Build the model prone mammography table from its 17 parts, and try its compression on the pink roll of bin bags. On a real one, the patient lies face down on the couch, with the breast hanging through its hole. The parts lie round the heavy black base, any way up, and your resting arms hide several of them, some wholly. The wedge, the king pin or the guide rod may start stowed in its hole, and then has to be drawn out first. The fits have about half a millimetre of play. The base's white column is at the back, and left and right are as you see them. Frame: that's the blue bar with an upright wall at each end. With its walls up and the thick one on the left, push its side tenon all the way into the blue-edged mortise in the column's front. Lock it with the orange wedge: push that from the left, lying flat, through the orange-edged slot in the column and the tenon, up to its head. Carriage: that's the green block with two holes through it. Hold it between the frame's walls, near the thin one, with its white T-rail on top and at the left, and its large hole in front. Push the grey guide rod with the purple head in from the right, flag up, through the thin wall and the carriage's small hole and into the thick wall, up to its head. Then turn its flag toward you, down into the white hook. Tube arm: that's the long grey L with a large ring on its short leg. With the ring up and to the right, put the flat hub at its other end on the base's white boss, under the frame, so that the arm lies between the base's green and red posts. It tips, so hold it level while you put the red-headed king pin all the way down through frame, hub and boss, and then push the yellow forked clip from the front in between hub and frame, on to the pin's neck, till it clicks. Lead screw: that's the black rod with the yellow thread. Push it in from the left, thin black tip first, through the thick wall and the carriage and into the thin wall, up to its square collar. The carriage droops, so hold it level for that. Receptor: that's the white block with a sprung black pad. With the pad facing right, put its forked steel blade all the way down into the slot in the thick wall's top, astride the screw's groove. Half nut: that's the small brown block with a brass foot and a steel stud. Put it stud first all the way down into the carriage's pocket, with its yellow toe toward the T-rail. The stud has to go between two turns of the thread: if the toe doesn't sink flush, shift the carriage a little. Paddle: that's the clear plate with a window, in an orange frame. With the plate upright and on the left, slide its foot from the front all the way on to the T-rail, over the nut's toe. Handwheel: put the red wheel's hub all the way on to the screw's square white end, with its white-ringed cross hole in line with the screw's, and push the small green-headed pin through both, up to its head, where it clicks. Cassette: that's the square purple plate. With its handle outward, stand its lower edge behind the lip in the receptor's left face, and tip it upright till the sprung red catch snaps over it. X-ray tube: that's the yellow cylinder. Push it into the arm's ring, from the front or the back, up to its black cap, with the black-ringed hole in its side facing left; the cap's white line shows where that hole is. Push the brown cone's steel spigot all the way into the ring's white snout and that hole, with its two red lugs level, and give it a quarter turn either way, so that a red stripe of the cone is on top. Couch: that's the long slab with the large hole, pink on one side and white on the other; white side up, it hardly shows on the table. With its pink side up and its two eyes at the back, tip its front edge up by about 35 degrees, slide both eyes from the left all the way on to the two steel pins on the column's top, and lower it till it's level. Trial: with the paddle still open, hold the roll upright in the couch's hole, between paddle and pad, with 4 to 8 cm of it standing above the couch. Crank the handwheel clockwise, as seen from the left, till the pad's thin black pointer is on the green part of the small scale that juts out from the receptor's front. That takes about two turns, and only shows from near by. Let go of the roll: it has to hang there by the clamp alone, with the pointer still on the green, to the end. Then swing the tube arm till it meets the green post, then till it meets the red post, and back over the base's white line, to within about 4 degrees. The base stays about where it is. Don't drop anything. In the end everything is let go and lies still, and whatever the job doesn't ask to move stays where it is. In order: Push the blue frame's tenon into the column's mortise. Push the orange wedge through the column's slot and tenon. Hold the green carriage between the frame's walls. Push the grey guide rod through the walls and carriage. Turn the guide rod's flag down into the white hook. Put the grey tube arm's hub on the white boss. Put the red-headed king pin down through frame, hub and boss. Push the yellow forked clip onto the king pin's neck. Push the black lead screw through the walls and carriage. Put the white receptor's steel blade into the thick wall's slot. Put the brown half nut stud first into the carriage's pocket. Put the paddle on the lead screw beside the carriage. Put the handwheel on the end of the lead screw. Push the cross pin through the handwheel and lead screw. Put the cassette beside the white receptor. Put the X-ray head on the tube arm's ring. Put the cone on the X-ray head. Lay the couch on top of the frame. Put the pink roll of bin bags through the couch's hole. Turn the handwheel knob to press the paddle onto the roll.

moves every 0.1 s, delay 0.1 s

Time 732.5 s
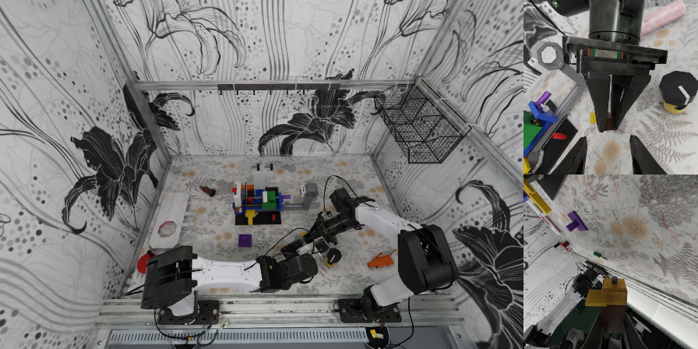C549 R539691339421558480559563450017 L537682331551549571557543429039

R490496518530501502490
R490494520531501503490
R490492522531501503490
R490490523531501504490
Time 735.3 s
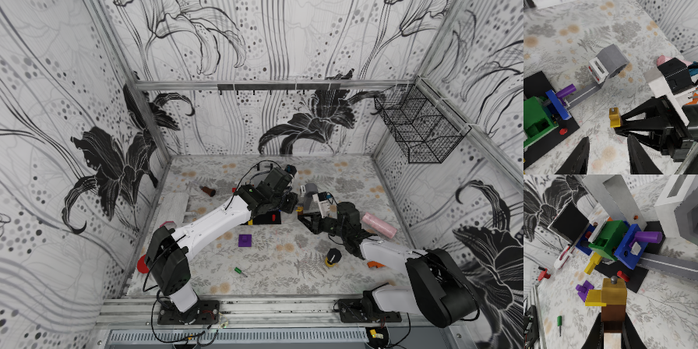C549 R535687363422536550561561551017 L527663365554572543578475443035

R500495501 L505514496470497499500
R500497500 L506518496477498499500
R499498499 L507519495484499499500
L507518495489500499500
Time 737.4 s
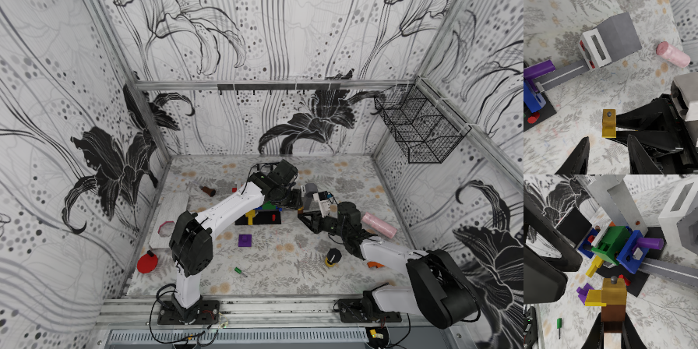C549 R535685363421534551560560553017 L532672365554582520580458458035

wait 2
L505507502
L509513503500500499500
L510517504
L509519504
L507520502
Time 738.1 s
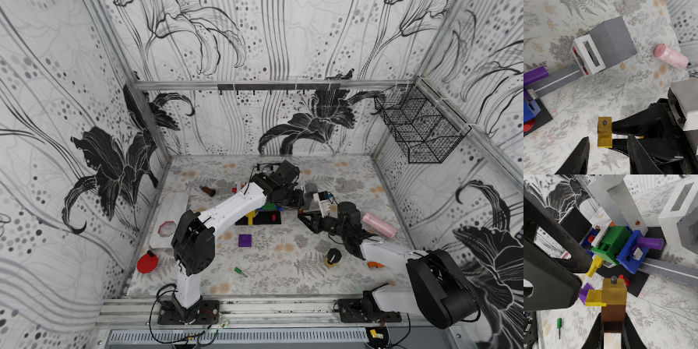C549 R535685363421534551560560553017 L534673367556580521579457456035

L505520501
L504520500498498501500
L503520501498498501500
L502520501497498502500
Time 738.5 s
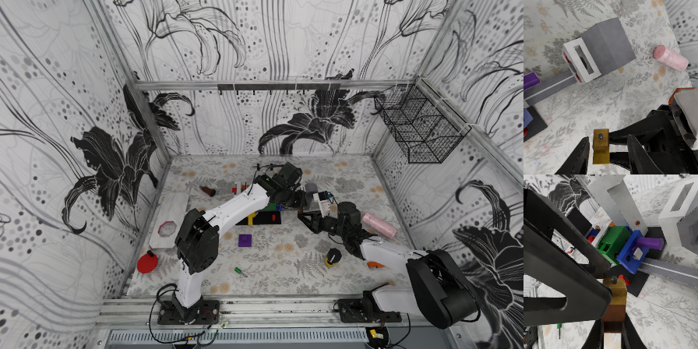C549 R535685363421534551560560553017 L537676367557580521578457455034

L502520501497498502500
L501518501497498502500
L500514500498498501500
L499511499498498501500
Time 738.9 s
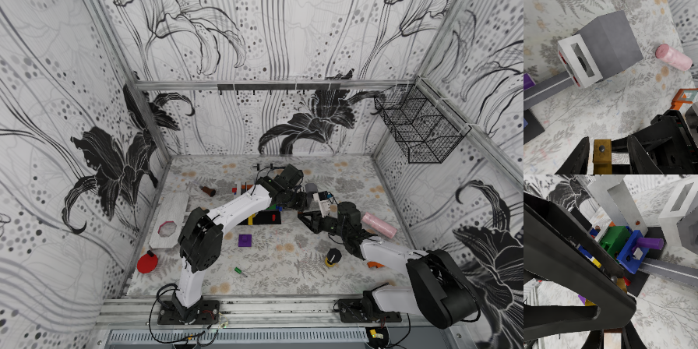C549 R535685363421534551560560553017 L538679368556580521578457455034

L498510499498498502465
L497511498498498502465
L501509495497499500485
L501509495497499501485
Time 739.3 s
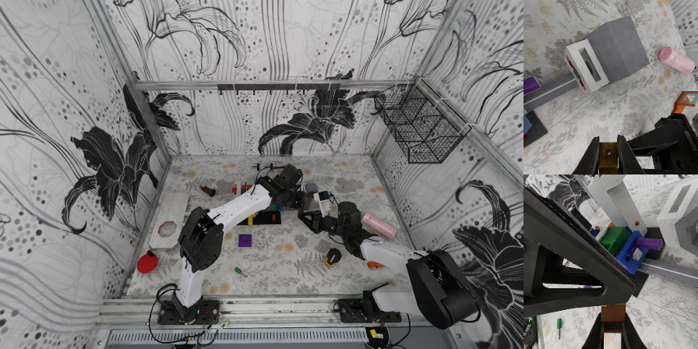C549 R535685363421534551560560553017 L538679369555580522579458456015

L501508495497500501485
L500507495
L500507496
L500506496
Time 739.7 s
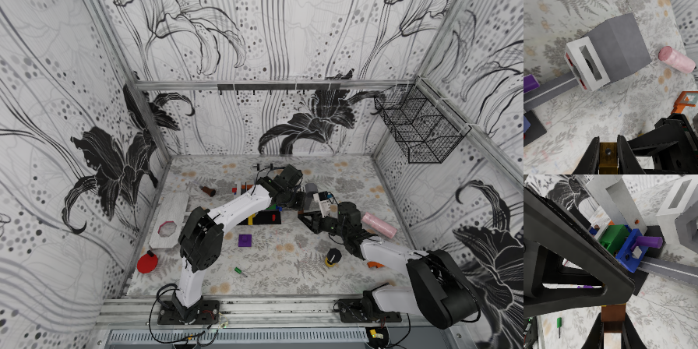C549 R535686363421535551561560552017 L538680369556580522579457457015

R500498501 L500506496
R500497502 L500505496
R500497502 L500505497
R500497502 L500505497
R500497502 L500504497
R500497502 L500504497
R499497502 L500504497
R500496502 L500504497
R500496502 L500503497
R500496502 L500503497
R500496502 L500502497
R499496502 L500502497
R499495502 L500502497
R499495502 L500502497
R499495502 L500502498
R499495502 L500502497
R499495502 L500501497
R499495502 L500502497
R499495502 L500502498
R499496501502500501519 L500502498
R499496501502500501519 L500502498
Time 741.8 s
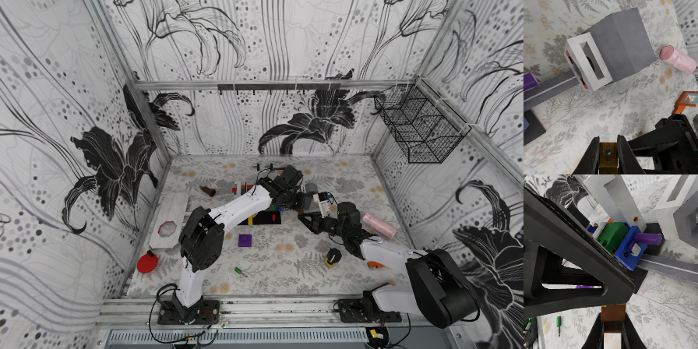C549 R536687363421536550561560552018 L538681369555581521580457457015

R500496501501500501516 L500501498
R501506497496500499500 L496494505
R501506497496501499500 L496494505
R501506497496501499500 L496494505
R508505492495500498500 L497493506
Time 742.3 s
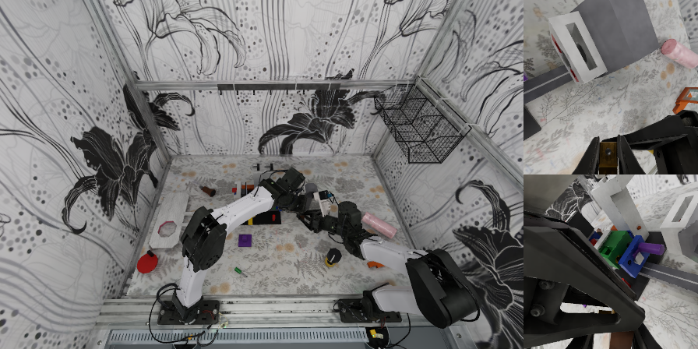C549 R535684364421532552560559555035 L539683367554582519580457457015

R516504487495500498500 L497492508502499498490
R522502484495500498500 L498492508503499498490
R524501481496499498500 L497493509504498499490
R527499479498498496500 L496494508504498500490
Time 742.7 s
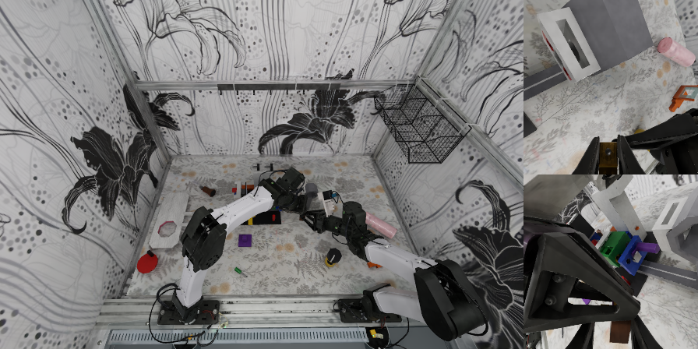C549 R538682362421532553560560553035 L539683366556581517578455457015

R531499478498499493500 L496495508503498501490
R526500482500499489500 L488489513498493497490
R518502487500499485500 L482483519493489493490
R511502491501499483500 L476478521488485489490
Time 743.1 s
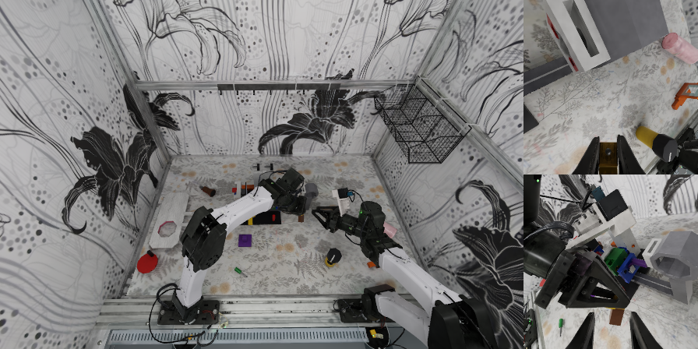C549 R547669360424526559563550560035 L538684365555583515579455459015

R511502494502500482500 L473475521486483488490
R512503495503501481500 L475471515485484487490
R513502496504503480500 L477467509484485486490
R514501495504504479500 L477463507484485485490
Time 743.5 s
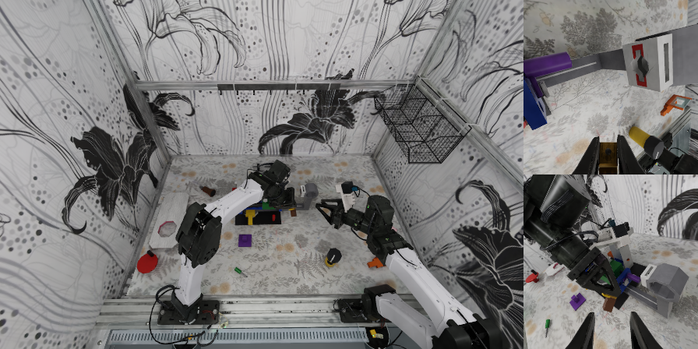C549 R549658361427525564568531566035 L529683371558581509581444482015

R515500495504504479500 L476460507484484484490
R515500493503504479500 L475459506484484484490
R514502491503503479500 L476459504484485485490
R511514491497503483500 L476459503484485485490
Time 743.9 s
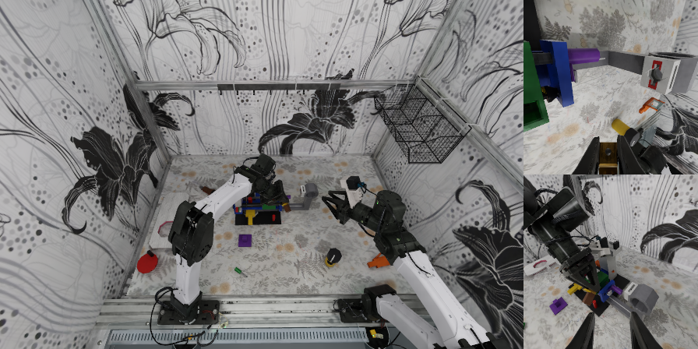C549 R553646361434523571575508566035 L522679373566575503575434507015

R507525493493501487500 L476459502484486485490
R504535495488501491500 L475458501484486485490
R503536496487500493500 L475457501483486484490
R502534496487500495500 L475457500483487484490
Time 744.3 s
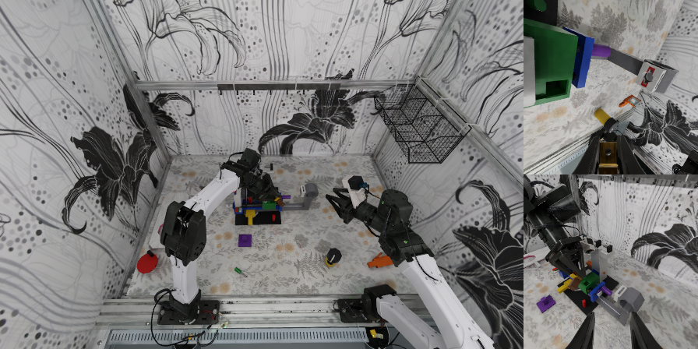C549 R555643360438524574576498565035 L514672375574567499564430532015

R501533496488500495500 L475457499483487484490
R501529495489500496500 L475457498483487484490
R501525495490500497500 L475456497483488484490
R501521496492500498500 L474455496483488484490
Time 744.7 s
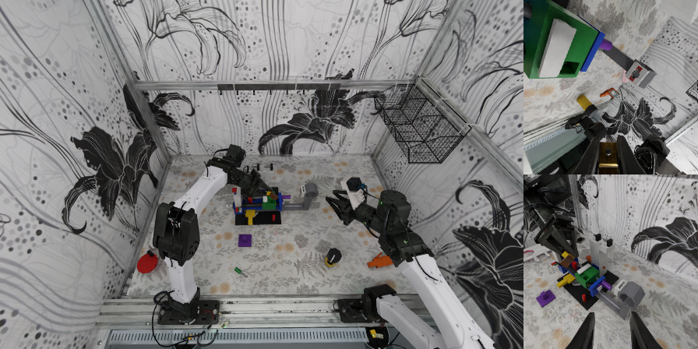C549 R555646359438528574576498565035 L506666376582557497549432554015

R501515497494500499500 L474455496483488484490
R500508498497500500500 L474454494482489483490
R500502499 L473454493482489483490
L473453493482490482490
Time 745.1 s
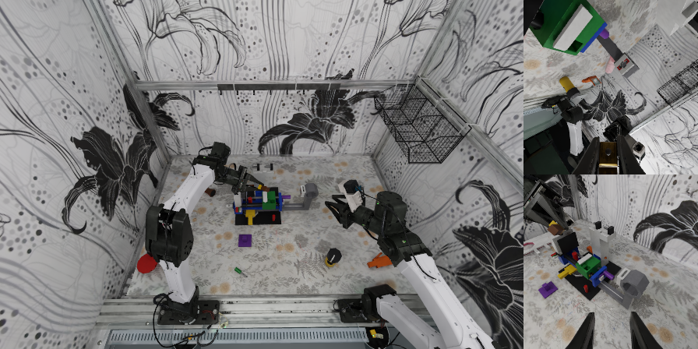C549 R555651358439535572577501564035 L498658377589545498532439573015

L472453492482490482490
R488490505504494499500 L481461492488494486490
R477483508508487497500 L490470491494497491490
R467474511513482496500 L497477492499499495490
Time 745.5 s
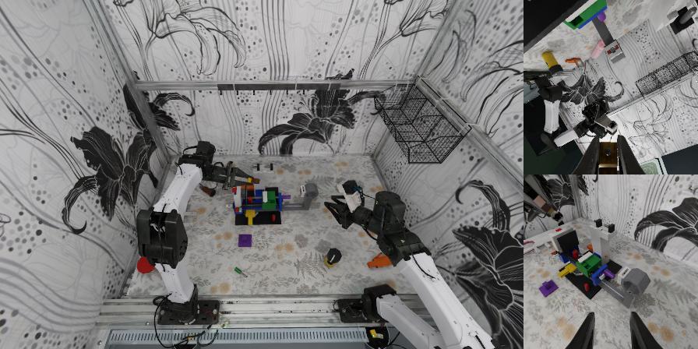C549 R554652358438536570575501566035 L491650377595532500517450585015

R463466513517479496500 L498480493501499496490
R462462511520479497500 L498481494503499497490
R461459508522478498500 L498481494504500497490
R459460507523478499500 L498482497505500498490
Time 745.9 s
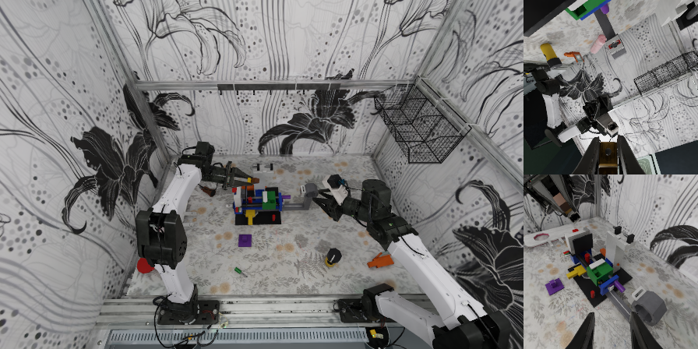C549 R545651363429536561563494577035 L491649376595531499515454587015

R459464507522478499500 L498489499504500499490
R458467506522478499500 L498494502
R458467505522478500500 L498497502
R456469504523478501500 L499497501
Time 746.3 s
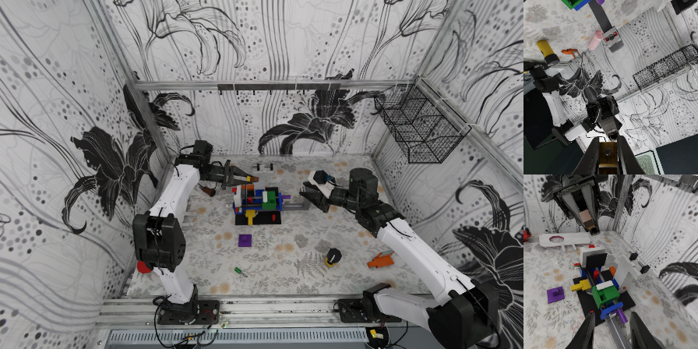C549 R532644365419530550545479587035 L490646374596529500515451586015

R455470503523478501500
R455474502522480502500
R459476501520482502500
R466479500517485503500
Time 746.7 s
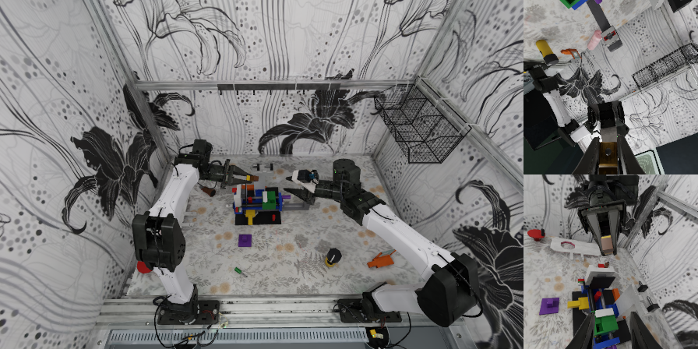C549 R518641367410525536526464590035 L490645375596529501514450586015

R476480500514489503500
R480483501510493503500
R482485501508495503500
R483487502506497503500
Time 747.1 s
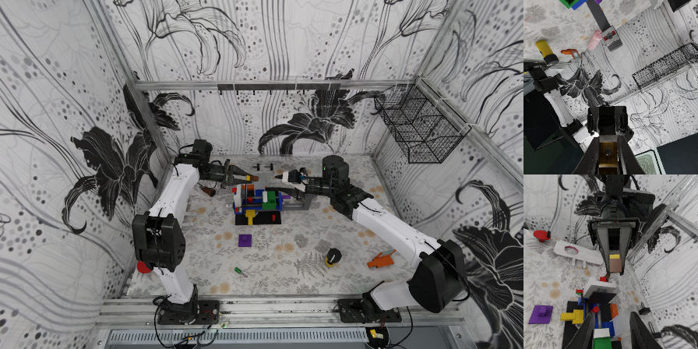C549 R509639368406521527515455588035 L490645375596529501515450585015

R486488503505498503500
R488488505505499503500
R489487506505500503500
R488488506505500502500
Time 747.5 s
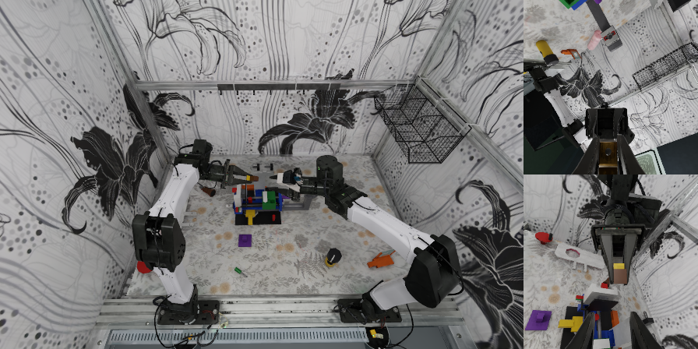C549 R505639367405520525513453588035 L490645375596529501515450585015

R488488505504500502500
R491488505504500502500
R495489505504500502500
R497489505504500502500
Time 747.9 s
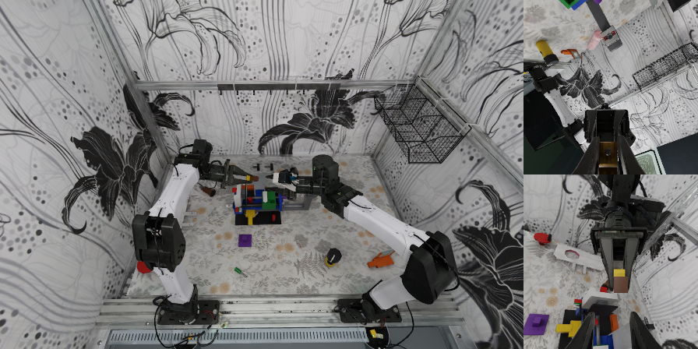C549 R502639368405520525513453587035 L490645375596529501515450585015

R497488504503500503500
R498488504503501503500
R498488504503500503500
R498490503503500502500
R499493502
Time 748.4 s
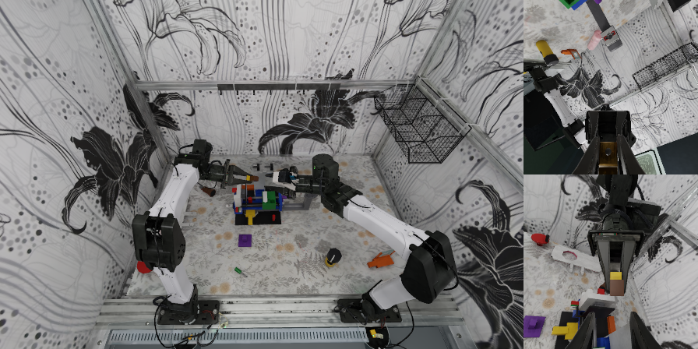C549 R502638369405518525513451586035 L490645375596529501515450585015

R500498501
hold
hold
hold
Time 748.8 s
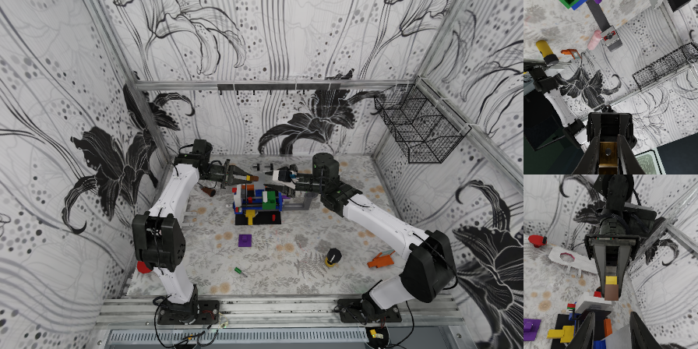C549 R501636369405517525514450585035 L490645375596529501515450585015

R492503502
R485504503499500501500
R483504504
R484503503
R488499504
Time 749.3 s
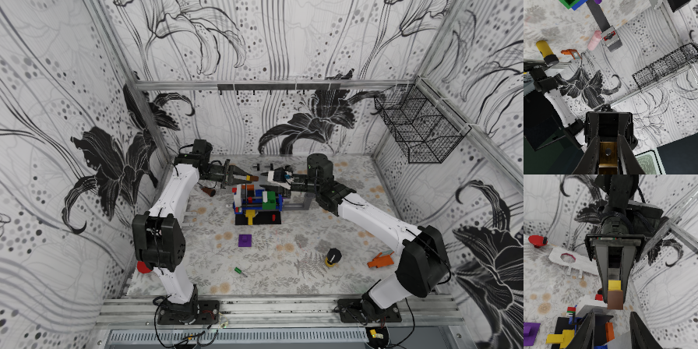C549 R498638370405517524513450586035 L490645375596529501515450585015

R489496503
R490497503
R491499502
R491500502
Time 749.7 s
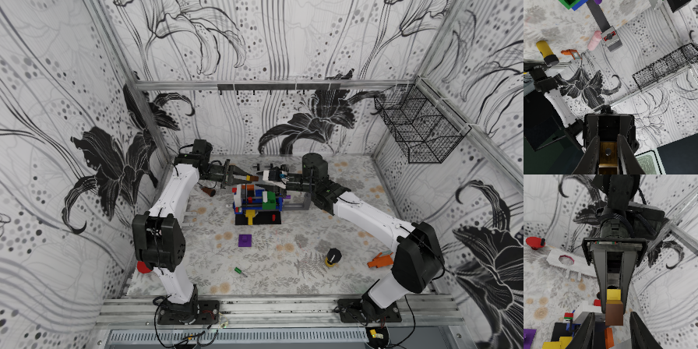C549 R494638371404517524513450586035 L490645375596529501515450585015

R491501502
R492500502
R495499502
R497499501
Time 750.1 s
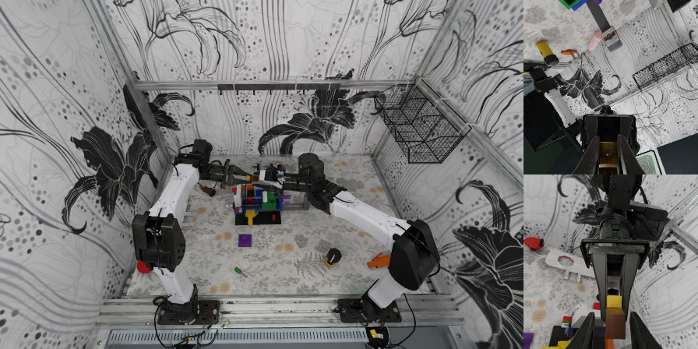C549 R492639371404517524513450586035 L490645375596529501515450585015

R498498500499500501465
R498499500499500500465
R498499499499500500485
R499499500499500500485
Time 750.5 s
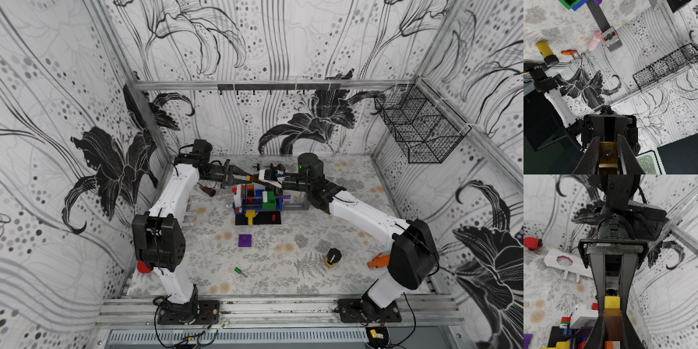C549 R491639372405516525513450585016 L490645375596529501515450585015

R499499499499500500485
hold
hold
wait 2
L500501500500500500519
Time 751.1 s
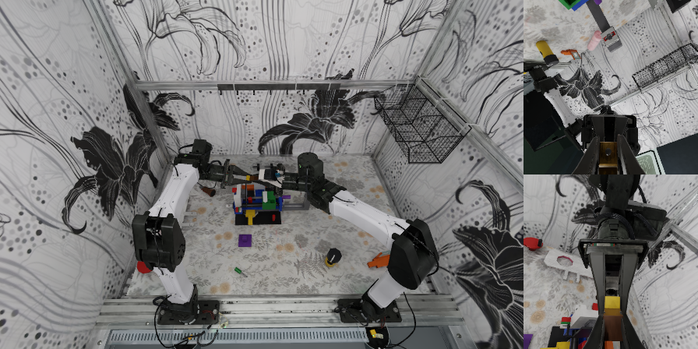C549 R491638372405517525513450586016 L490645375596529501514450585015

L500501500500500500519
L500501500500500500516
R501501501 L500501500
R503502503
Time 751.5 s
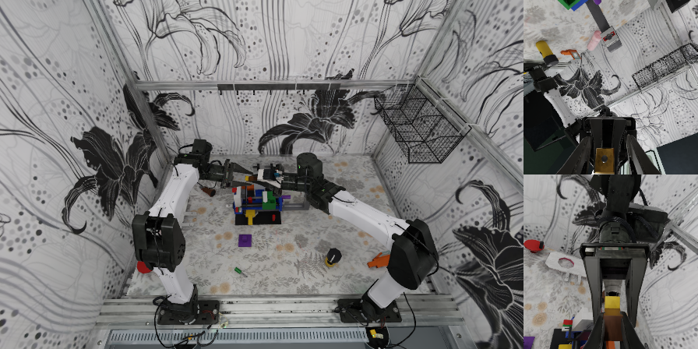C549 R490638371404516524513451586016 L490645375596529501514450585033

R503502502
R502502503 L492498500
R502502503 L484495499
R502502502 L476493500
R501502501 L472497501
